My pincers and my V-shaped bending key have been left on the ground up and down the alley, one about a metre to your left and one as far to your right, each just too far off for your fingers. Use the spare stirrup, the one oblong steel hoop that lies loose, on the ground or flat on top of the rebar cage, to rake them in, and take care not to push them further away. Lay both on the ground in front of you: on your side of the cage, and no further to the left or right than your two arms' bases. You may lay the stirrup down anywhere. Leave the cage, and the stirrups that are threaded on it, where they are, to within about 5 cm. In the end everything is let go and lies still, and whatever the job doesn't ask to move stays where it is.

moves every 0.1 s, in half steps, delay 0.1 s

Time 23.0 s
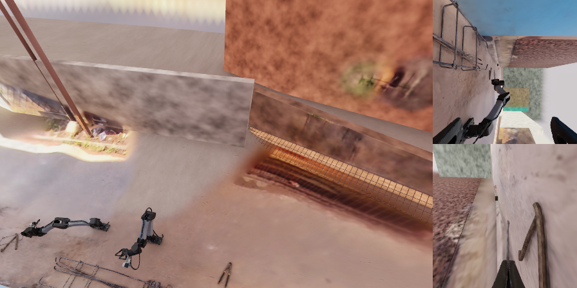C545 R000999466402517509518598504004 L274999397403501474499400499092

R497494509
R499496506
hold
hold
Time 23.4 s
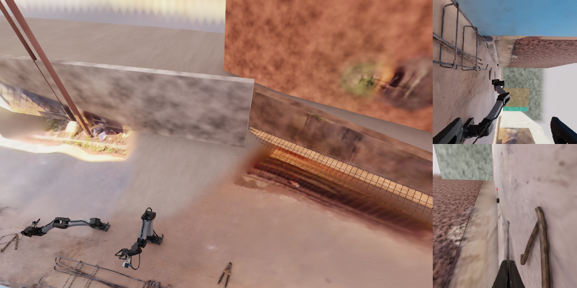C545 R000999468402516510517599503004 L274999397403501474499400498092

hold
hold
hold
hold
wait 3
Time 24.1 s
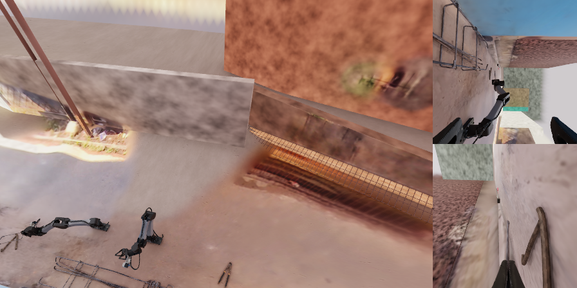C545 R000999468402516510516599503004 L274999397403501474499400498092

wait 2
R502494498503496493497
R502486500505494491497
R505474503509490482497
R509456507512486476497
R514434510512482474497
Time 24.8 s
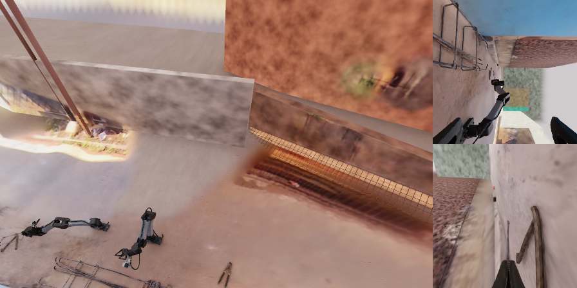C545 R000999468403521509522597506004 L274999396403501474499400499092

R520402513512480476497
R528384510513478478497
R535390507512476474497
R545410503512474472497
